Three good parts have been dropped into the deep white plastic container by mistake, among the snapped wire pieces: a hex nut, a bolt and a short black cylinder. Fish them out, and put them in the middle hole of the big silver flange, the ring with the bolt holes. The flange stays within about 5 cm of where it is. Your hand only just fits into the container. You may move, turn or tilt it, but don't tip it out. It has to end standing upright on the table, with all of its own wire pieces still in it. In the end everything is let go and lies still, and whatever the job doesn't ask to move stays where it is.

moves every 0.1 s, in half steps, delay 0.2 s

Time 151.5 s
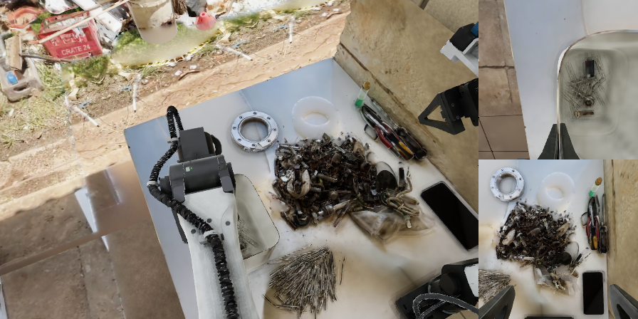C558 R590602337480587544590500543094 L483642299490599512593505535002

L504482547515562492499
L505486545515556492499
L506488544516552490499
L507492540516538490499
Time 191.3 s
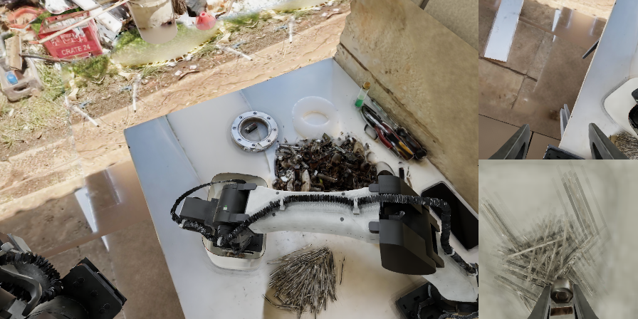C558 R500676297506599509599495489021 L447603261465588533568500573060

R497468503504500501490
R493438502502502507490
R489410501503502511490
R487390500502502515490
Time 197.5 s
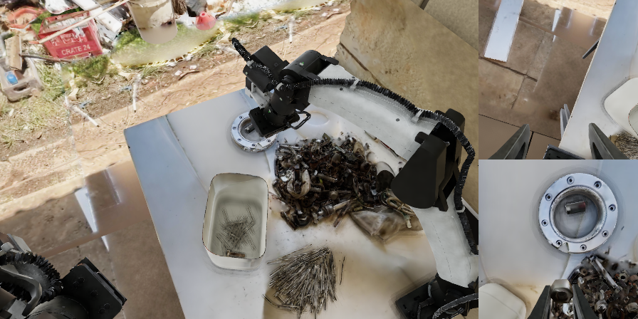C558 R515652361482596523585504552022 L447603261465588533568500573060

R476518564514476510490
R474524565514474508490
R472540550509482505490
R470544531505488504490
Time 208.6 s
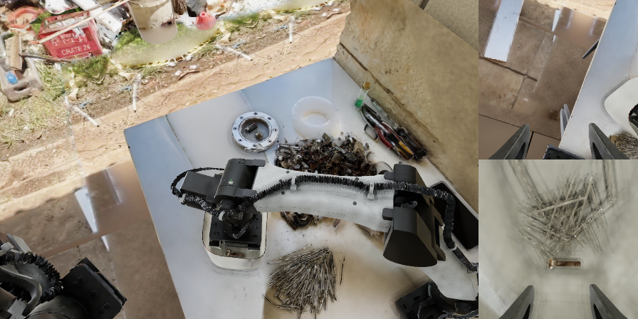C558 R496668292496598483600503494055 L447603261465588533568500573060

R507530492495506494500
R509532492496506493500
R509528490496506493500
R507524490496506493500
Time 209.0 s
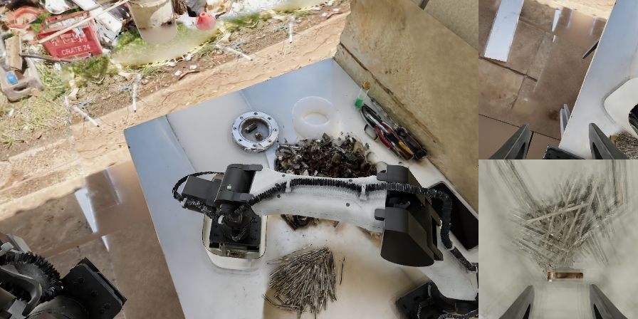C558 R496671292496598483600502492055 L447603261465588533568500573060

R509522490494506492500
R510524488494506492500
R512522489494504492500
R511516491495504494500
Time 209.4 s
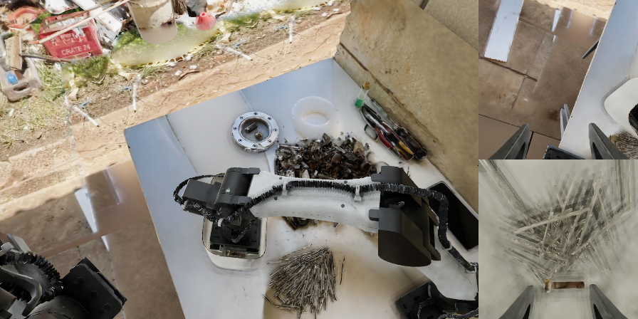C558 R496674292497598482600501491055 L447603261465588533568500573060

R509510490495504494500
R507504492495504494500
R505500491497504497500
R505500491497504497500
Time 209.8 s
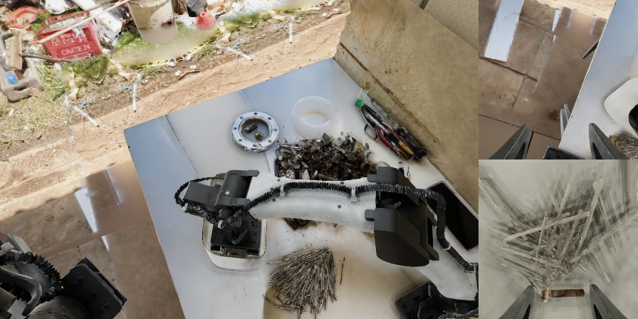C558 R497676292498598482600500490055 L447603261465588533568500573060

R505500491497502497500
R507500492497502497500
R507500492495502494500
R507500492495502494500
R507500492495502494500
R507500492495502494500
R507500492495502494500
R509498492497502495500
R508498494
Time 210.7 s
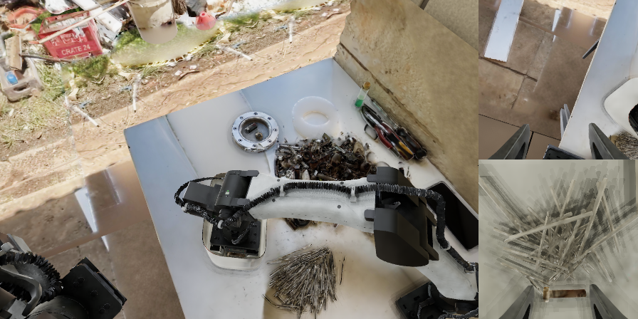C558 R496676291497598482599501490055 L447603261465588533568500573060

R508498494
R508498494
R508498494
R508498494497500497460
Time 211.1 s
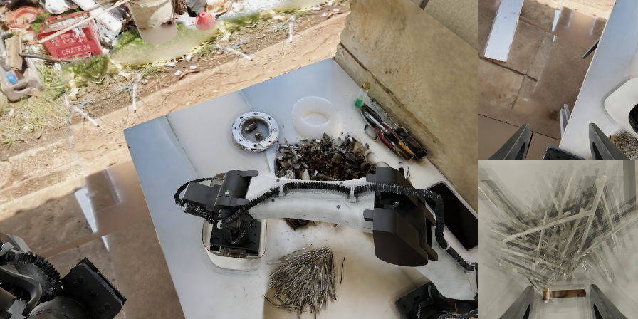C558 R496676291498598481599500489055 L447603261465588533568500573060

R508498494497500497460
R507498496499500498460
R507500496499500496460
R507500496499500496460
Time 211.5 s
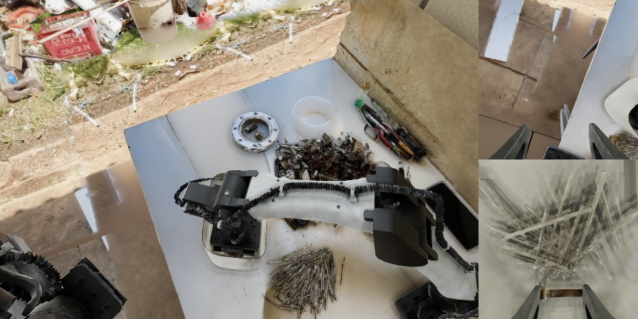C558 R496676291498598481599500489041 L447603261465588533568500573060

R506468500502496501490
R505440504505492504490
R504412507506488506490
R499388510509486511490
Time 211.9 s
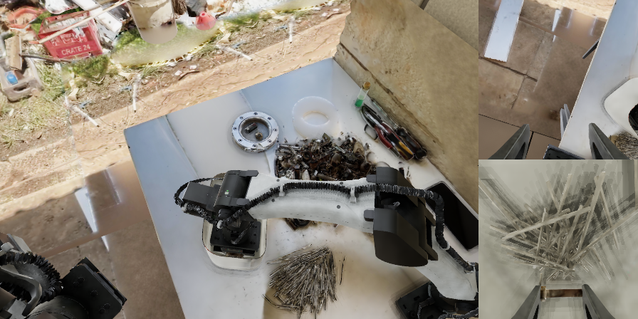C558 R497675291498598481599500489041 L447603261465588533568500573060

R497356510513488521490
R500334506513492527490
R505358506511494524490
R500342506514496531490
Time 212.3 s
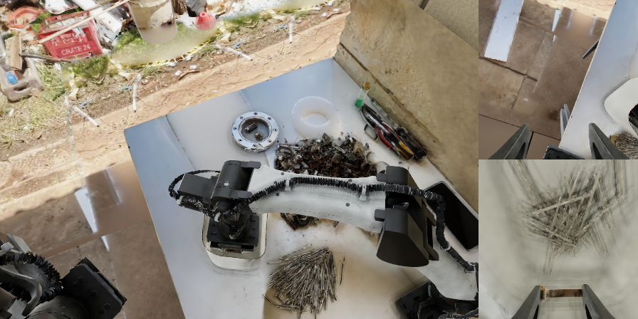C558 R495664291495598482600504493041 L447603261465588533568500573060

R499338504515496534490
R496324505516498538490
R499352504513498533490
R501346502512500535490
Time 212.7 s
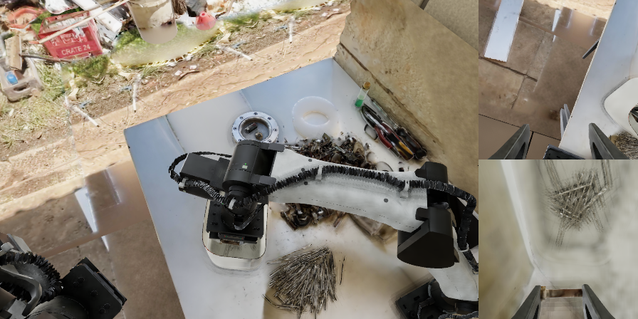C558 R493649292485598485599514493041 L447603261465588533568500573060

R508402502509500519490
R508442502507500511490
R512474502505498504490
R512488502504498501490
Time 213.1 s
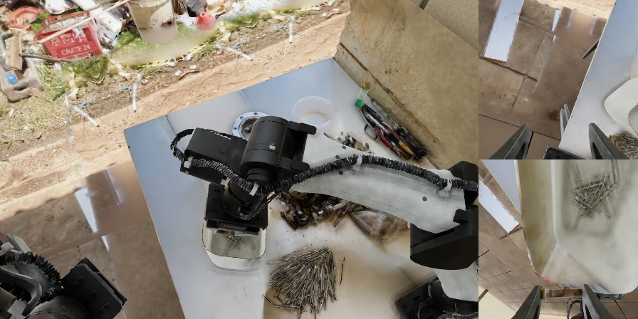C558 R492634292474596488596526494041 L447603261465588533568500573060

R510492503504500501490
R510498503502500499490
R507500504
R505502504502500499490
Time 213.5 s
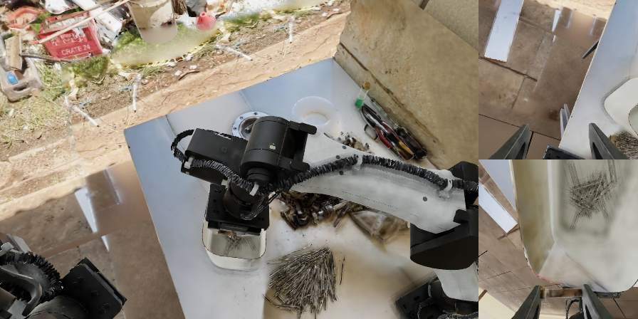C558 R493635291476596487597524494041 L447603261465588533568500573060

R505506504503498497490
R503502505
R503502505
R501500504
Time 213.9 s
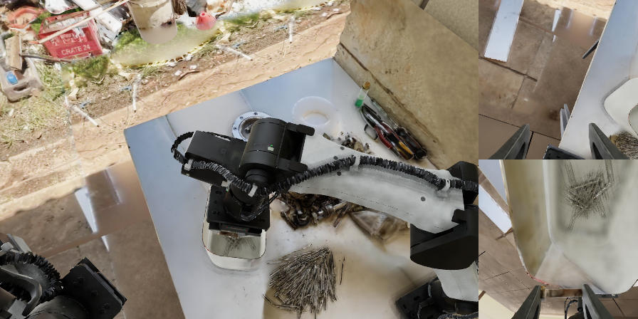C558 R493636291477596487597522494041 L447603261465588533568500573060

R501500504
R501498504
R501498504
R501498504
R501498504
R501498504
R500498506
R500498506
R501498504
R501498504
R501498504
R507476540512492508490
R511452574521484513490
R516452599527478514490
R518460618529476513490
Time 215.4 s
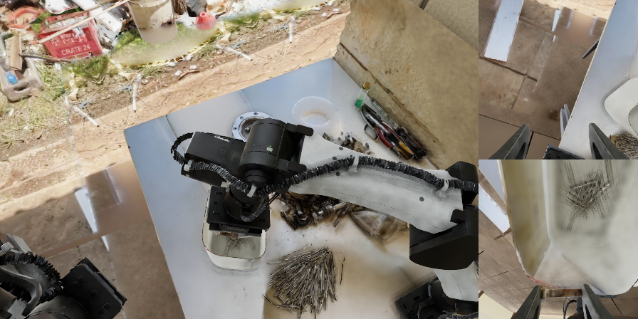C558 R494635292477596487597523498041 L447603261465588533568500573060

R525484618529476507490
R517492581524480503490
R514494577524478503490
R512494585527476506490
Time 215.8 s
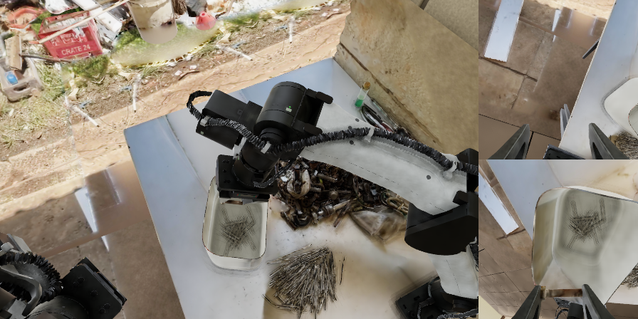C558 R496631307472596494596529506041 L447603261465588533568500573060

R513494600529476507490
R511492587525482508490
R509498593527482506490
R504502595529478509490
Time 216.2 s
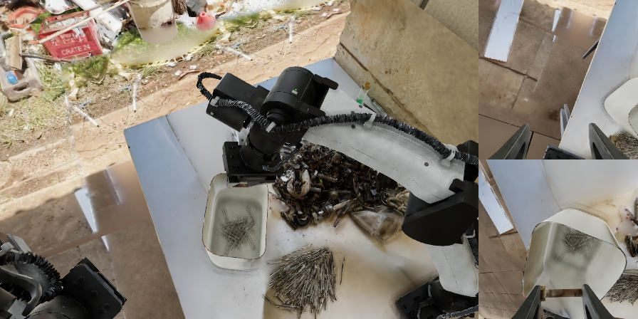C558 R499632316472596498594528518041 L447603261465588533568500573060

R503506607533476510490
R500504590529482509490
R505514594528484504490
R505522594529482500490
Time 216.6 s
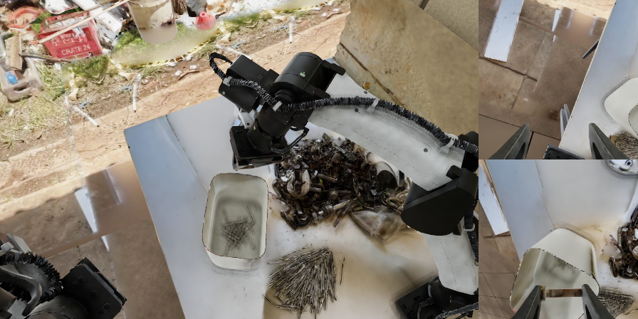C558 R502632327470595503592528528041 L447603261465588533568500573060

R508530605530480497490
R507524588526484497490
R509522593528486498490
R506512596533484502490
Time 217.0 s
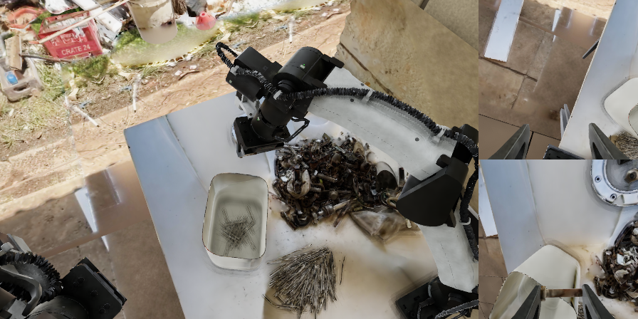C558 R504637337472596507590524537041 L447603261465588533568500573060

R507514607535480502490
R506514590529486502490
R509528593528486498490
R511532595530484497490
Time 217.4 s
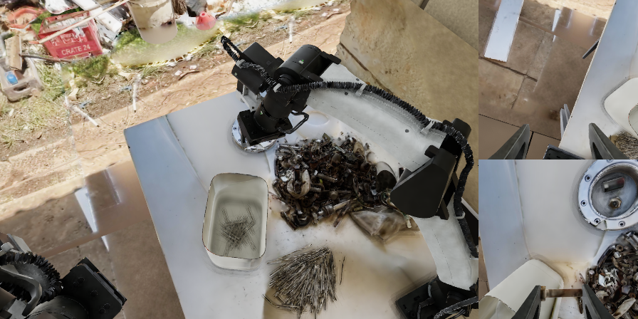C558 R506641347472595513587519546041 L447603261465588533568500573060

R512536604532482497490
R511528589528486498490
R513526594528486498490
R512526598530484497490
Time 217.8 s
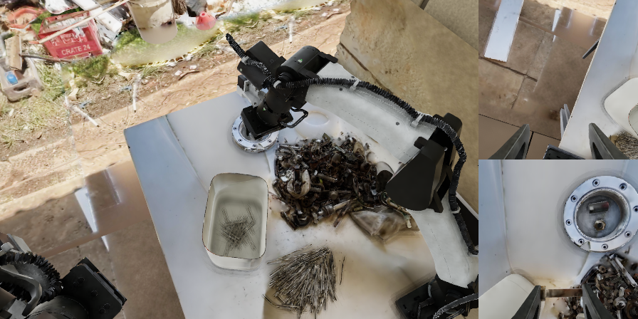C558 R509647357474595518584513553041 L447603261465588533568500573060

R514530607533482495490
R510520591530488499490
R506522590529488500490
R501524592529486500490
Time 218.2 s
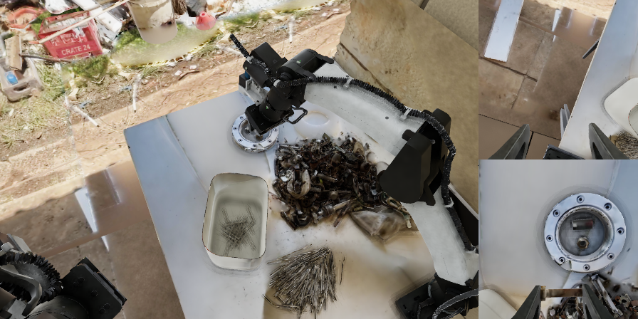C558 R512654366476594522580506560041 L447603261465588533568500573060

R499532587525486499490
R494550567517490499490
R487542548513494500490
R479526535510496503490
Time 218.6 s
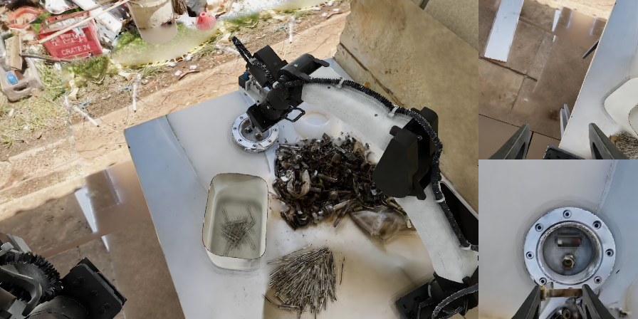C558 R513662374476594525576502565041 L447603261465588533568500573060

R477506533511498505490
R484504533511498505490
R490506526510498503490
R490508526510498503490
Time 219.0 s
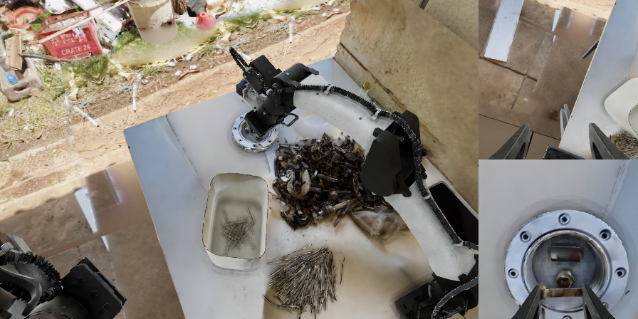C558 R512670376478594524575501566041 L447603261465588533568500573060

R490502526509500505490
R490500526511500505490
R487496528511500505490
R487498529511500505490
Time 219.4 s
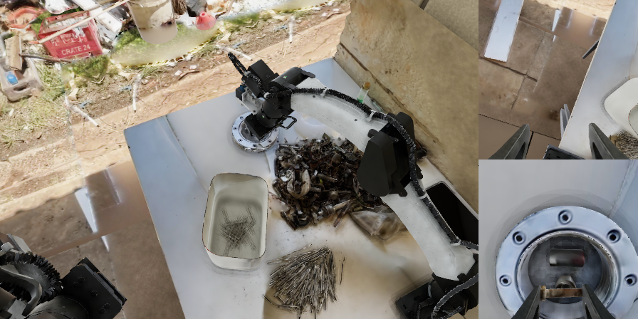C558 R512673376479595522575501566041 L447603261465588533568500573060

R487502529511500505490
R487506528509500505490
R491504524509500505490
R491504522510500503490
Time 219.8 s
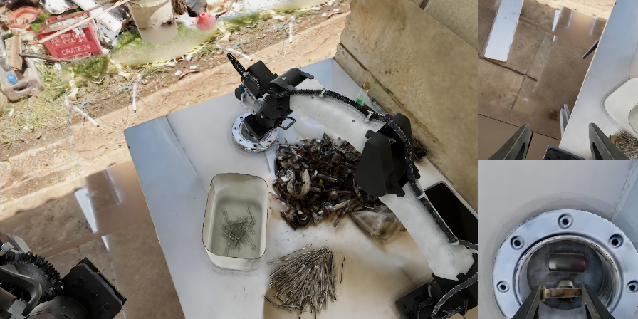C558 R511674377479595523575501566041 L447603261465588533568500573060

R494504521508500502490
R494504521508500502490
R494504521508500502490
R497504518508500502490
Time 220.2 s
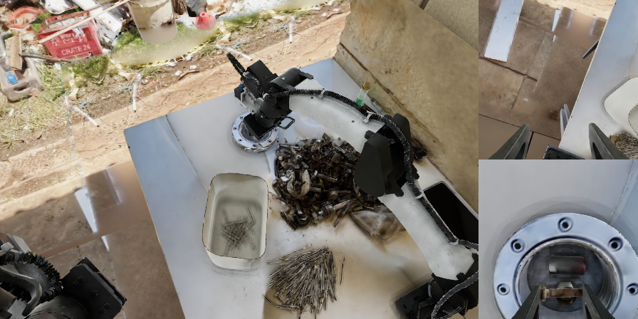C558 R511674377478595524575501566041 L447603261465588533568500573060

R497504518508500502490
R497504518508500502490
R497504518506500502490
R497504518506500502490
R497504518508500502490
R497504516506500502490
R499504516506500502490
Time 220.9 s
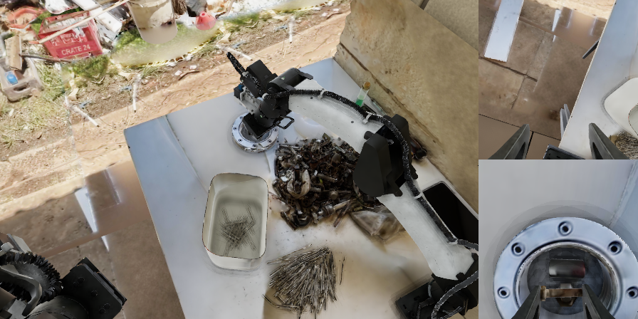C558 R510674378478594524575501566041 L447603261465588533568500573060

R497504516506500502490
R499504516506500502490
R499504516506500502490
R497504516506500502490
R497504516506500502490
R499504516506500502490
R498504520508500502490
R499504525510500501490
R499508525510500501490
R499510523508500500490
R499512523508500500490
R499510523508500500490
R499510523508500500490
R499510523508500500490
R499510523508500500490
R499510523508500500490
R500510521508500500490
R502508515
R499494510
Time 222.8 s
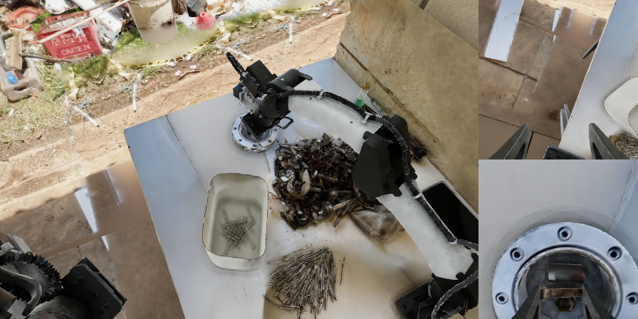C558 R510675379477594525575500567041 L447603261465588533568500573060

R500496506
R503496505
R503496503
R506496502
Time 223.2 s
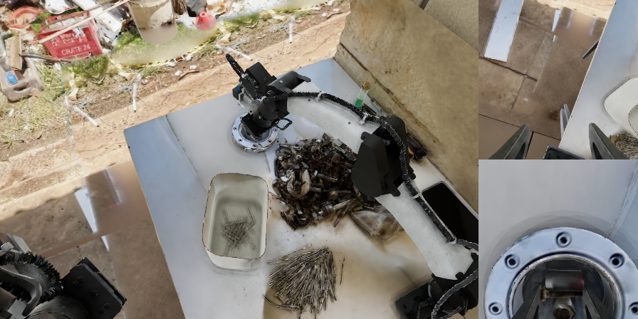C558 R509676380477593527574499567041 L447603261465588533568500573060

R506496500
R506496500
R506496500
R506496500
R507496498
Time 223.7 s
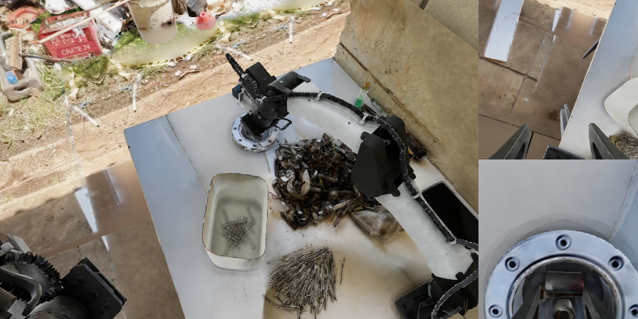C558 R509676381476593528574499567041 L447603261465588533568500573060

R507496498
R509496498
R509496497499502498514
R507496496499502498509
R507496496499502498508
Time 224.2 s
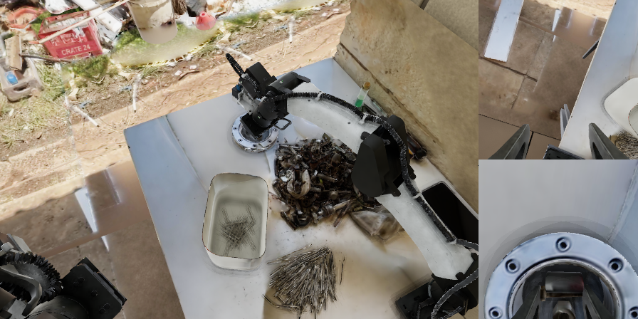C558 R509676381476593528574499567041 L447603261465588533568500573060

R504490499
R504490499
R504490499
R507462496502500501500
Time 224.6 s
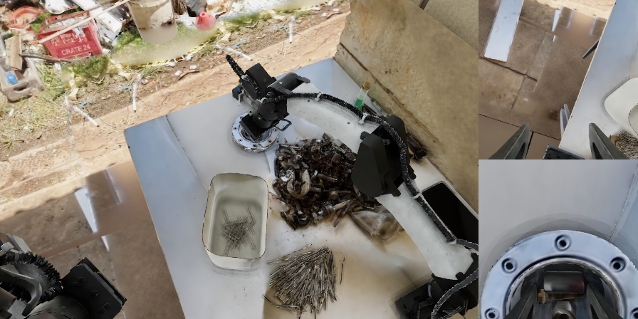C558 R509677381477593528574499567050 L447603261465588533568500573060

R511434493503500503500
R517398486506500506500
R520364481510502509500
R520328481517502513500
R511340493518502516500
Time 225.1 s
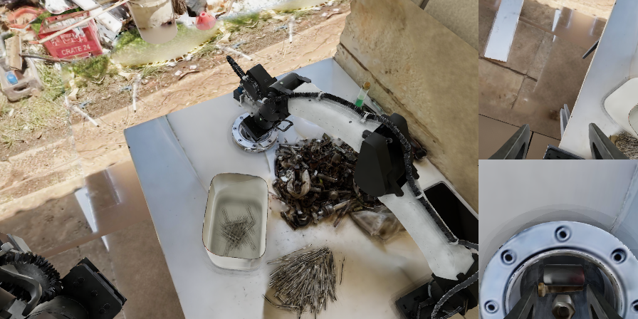C558 R511676378478594526574499567050 L447603261465588533568500573060

R511336491519502518500
R515344486519500518500
R521342479519502518500
R512374489516500515500
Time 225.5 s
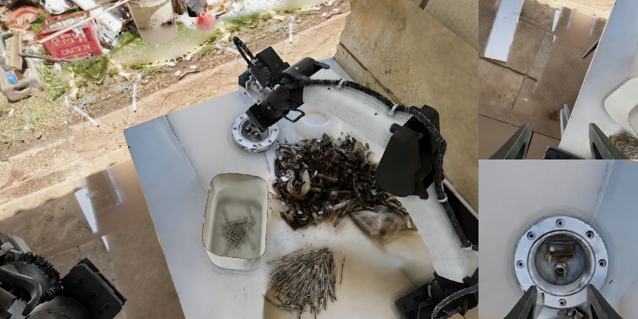C558 R513660376475592531574498567049 L447603261465588533568500573060

R502406501515500513500
R499446504510500509500
R499468504506502506500
R499472504505502506500
